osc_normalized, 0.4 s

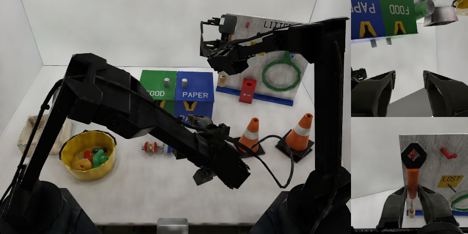R 586 -179 220, 92 -28 -28, -29 -96 0, 20. L 234 -18 203, 86 49 -16, -47 87 15, 43. Camera -257 -6 697, 72 1 -70, 1 -100 0

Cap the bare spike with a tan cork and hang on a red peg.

[0.012, -0.002, -0.001, 0.000, 0.000, 0.000, 1.00, -0.001, 0.002, 0.000, 0.000, 0.000, 0.000, -0.31]
